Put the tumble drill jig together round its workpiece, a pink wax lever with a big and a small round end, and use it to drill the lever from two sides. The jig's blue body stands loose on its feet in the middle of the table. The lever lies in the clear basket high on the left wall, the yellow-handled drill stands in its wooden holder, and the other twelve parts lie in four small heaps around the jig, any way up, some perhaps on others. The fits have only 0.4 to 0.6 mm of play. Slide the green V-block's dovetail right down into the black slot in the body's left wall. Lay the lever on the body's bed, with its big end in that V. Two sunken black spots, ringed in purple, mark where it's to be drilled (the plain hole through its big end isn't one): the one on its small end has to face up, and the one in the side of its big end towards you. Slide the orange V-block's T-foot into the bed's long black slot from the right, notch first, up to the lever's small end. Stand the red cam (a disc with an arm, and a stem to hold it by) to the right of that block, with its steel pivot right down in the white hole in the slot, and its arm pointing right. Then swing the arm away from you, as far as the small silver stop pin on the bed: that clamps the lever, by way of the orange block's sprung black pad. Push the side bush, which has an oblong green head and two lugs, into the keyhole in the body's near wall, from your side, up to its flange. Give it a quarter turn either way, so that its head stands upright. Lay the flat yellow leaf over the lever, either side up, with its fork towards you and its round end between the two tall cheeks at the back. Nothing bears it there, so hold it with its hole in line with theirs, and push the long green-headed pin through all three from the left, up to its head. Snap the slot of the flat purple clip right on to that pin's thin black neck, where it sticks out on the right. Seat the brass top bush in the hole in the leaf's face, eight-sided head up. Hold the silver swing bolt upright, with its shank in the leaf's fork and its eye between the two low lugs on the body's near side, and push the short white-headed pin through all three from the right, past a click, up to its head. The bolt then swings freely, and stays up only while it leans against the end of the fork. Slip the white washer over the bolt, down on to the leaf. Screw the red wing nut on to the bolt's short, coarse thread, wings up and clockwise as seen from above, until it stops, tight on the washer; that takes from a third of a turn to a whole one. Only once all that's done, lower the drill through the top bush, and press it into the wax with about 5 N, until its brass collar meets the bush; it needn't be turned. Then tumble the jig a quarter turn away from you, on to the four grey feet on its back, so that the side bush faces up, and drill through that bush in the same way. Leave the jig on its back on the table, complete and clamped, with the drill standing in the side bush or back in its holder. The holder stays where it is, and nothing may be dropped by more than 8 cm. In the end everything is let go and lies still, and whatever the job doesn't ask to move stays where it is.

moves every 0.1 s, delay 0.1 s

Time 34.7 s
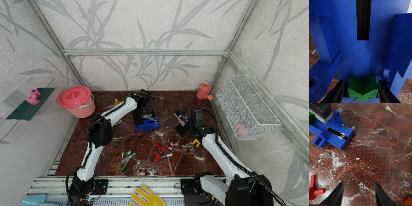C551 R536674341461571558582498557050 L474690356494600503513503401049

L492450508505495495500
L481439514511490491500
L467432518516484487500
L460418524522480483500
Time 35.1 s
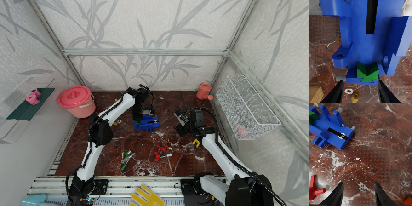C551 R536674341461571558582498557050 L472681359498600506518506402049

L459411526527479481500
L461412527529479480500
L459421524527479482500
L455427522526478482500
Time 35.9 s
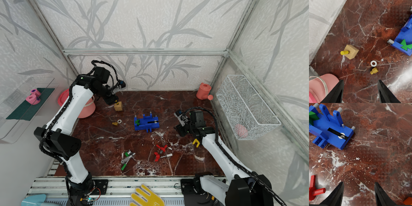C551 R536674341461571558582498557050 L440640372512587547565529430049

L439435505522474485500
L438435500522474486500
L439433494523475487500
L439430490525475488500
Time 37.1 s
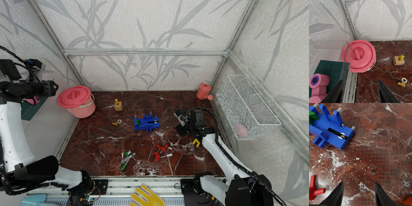C551 R536674341461571558582498557050 L377598358478557579598514516049

L476485456507481491500
L484492461504484491500
L491493469504488493500
L494493473504490495500
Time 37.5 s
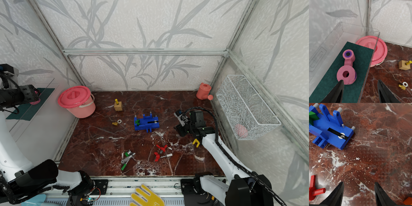C551 R536674341461571558582498557050 L366596345468559574593504537049

L499489482505494498500
L502486489506496501500
L504485494506498502500
L503484496506499503500
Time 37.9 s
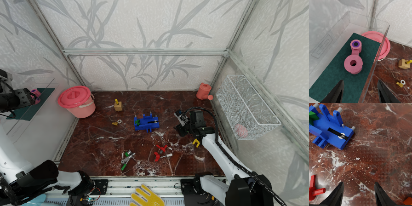C551 R536674341461571558582498557050 L364598341467562571590499543049

L502484496506499504500
L502483497507499504500
L501483497507499504500
L500486499505499504500
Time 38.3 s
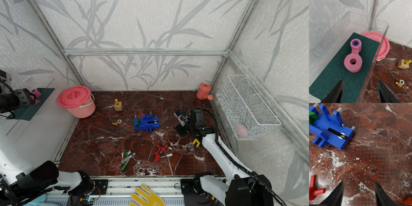C551 R536674341461571558582498557050 L365596340466561572590498544049

L498493502503500502500
L496499504
L496502504
L497503503
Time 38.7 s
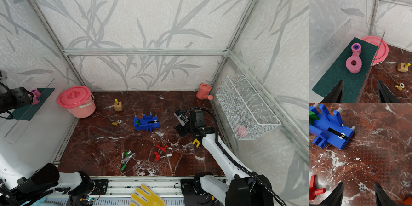C551 R536674341461571558582498557050 L366593339464557574590499544049

L498503502
L498504502
L499503501
hold
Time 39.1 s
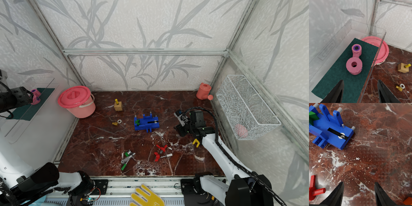C551 R536674341461571558582498557050 L365593340465557574590499544049

hold
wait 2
L493503510498502500495
L486506518496503500495
L483507522495504500500
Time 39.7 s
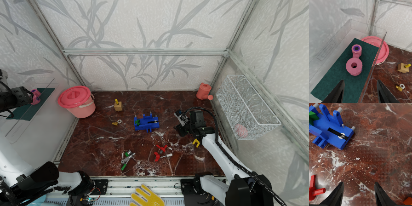C551 R536674341461571558582498557050 L364594342465558574590499544046

L485509519495505500500
L491507512496505501500
L495503508497504501500
L497500506498504502500
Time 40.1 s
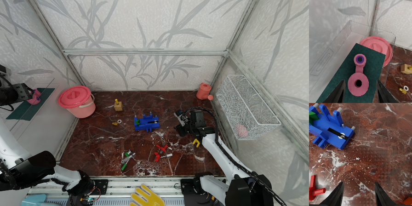C551 R536674341461571558582498557050 L358597349468561572591499541044

L498500504498503501500
L499503503497503501500
L498503503497503500500
L498504504497503500500
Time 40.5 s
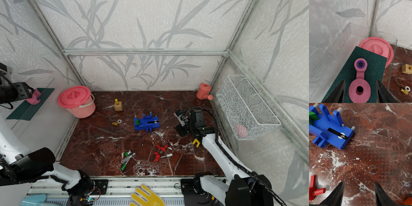C551 R536674341461571558582498557050 L356598351469562572592500539044

L497504504497503500500
L498505503497503500500
L500503501498502500500
L502502499
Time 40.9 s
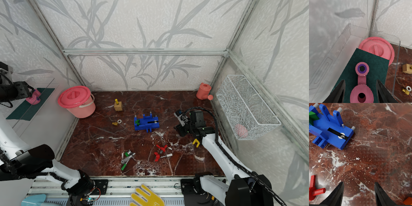C551 R536674341461571558582498557050 L355599353470563572593501538044

L503500498
L503501498
L503501498
L503501498
L503501498
L502500498
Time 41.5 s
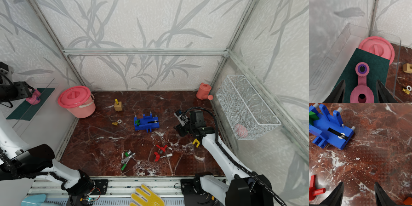C551 R536674341461571558582498557050 L355599353471563572593501537044

L502500499
hold
L501498500
L501498500
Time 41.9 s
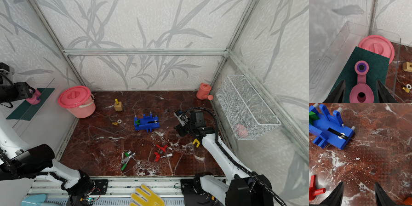C551 R536674341461571558582498557050 L355599353471564571593501537044

L501498500
L501498500
L500498500
L500498500
L500498500
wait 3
L498505506498500499500
L497510510496500498500
L495515513494500497500
L494522513493500495500
L494524511492500495500
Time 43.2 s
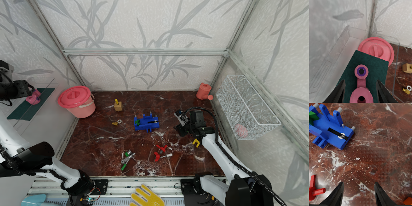C551 R536674341461571558582498557050 L355599355472564572593501536044

L495520508493499496500
L497516507495499497500
L497515506495499497500
L496516506495499497500
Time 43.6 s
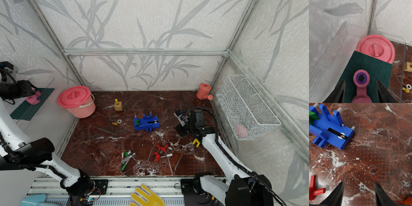C551 R536674341461571558582498557050 L354602357474567570594500535044

L495518507495498497500
L496517506495498497500
L497514505496498498500
L496513504496498498500
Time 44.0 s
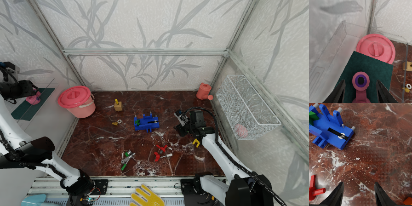C551 R536674341461571558582498557050 L354603358474568569594500535044

L496513503496498498500
L496513503496498498500
L496512503496498498500
L497512503497499498500
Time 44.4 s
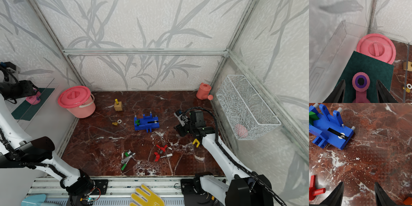C551 R536674341461571558582498557050 L353604359474569568594501535044

L498508502498499498500
L500503500
hold
hold
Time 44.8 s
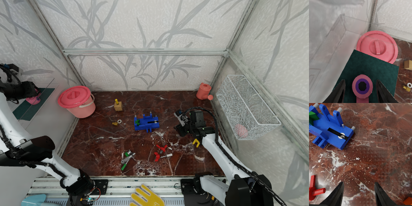C551 R536674341461571558582498557050 L352607359475571566593500536044

hold
hold
hold
L500498500
L500497500
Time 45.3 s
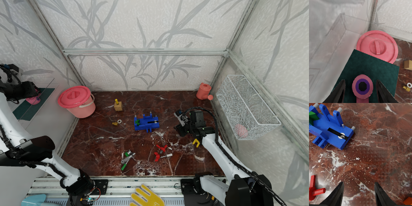C551 R536674341461571558582498557050 L352607359475571565593500536044

L500497500
L500497500
L500497500
L500497500
L500497500
L500497500
L500497500
L500497500
L500498500
hold
L500501500500500500473
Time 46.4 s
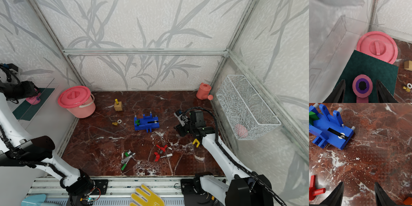C551 R536674341461571558582498557050 L352606359474571566593500536044

L500501500500500500473
L500501500500500500485
L500501500500500500490
L501501500499500500490
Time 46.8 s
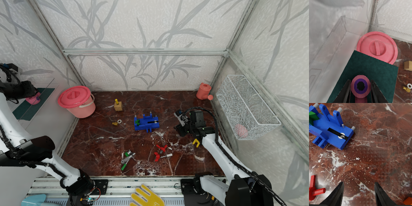C551 R536674341461571558582498557050 L352606360474570566593500536027

L501501499499500499490
hold
hold
L500503500
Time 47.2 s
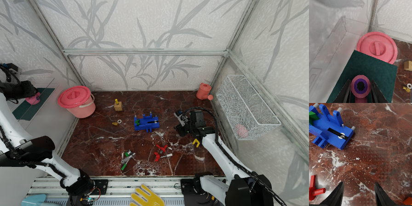C551 R536674341461571558582498557050 L353606359474570566593500536027

L499504501
L499504502
L499503502
hold
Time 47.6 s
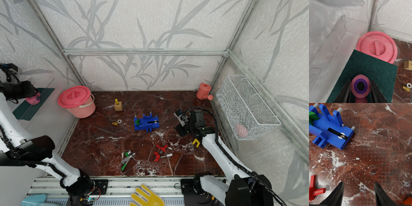C551 R536674341461571558582498557050 L353606359475571566593500536027

hold
hold
L499484500507500505490
L499467501513500509490
L501447501521501514490
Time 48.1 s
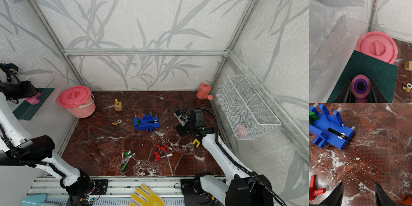C551 R536674341461571558582498557050 L352606360474570566593500536027

L502427501528501519490
L515415503534505522490
L526407505537510525490
L547436510525518518490
